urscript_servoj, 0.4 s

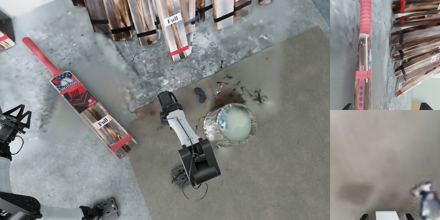R joints -1 97 53 -46 0 17, 272 -254 14, 0 0 -100, -31 -95 0, 35. L joints 23 122 90 -4 58 -50, 544 330 167, 72 -61 -32, 15 -31 94, 65. Camera 176 -181 947, 16 -7 -98, -39 -92 0
servoj([-0.0148, 1.6979, 0.9312, -0.8016, 0.0029, 0.2894]) # right
rq_move(160) # right
servoj([0.4099, 2.1310, 1.5652, -0.0767, 1.0165, -0.8711]) # left
rq_move(81) # left

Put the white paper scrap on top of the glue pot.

servoj([-0.0175, 1.7076, 0.9327, -0.8007, 0.0040, 0.2895]) # right
rq_move(188) # right
rq_move(79) # left
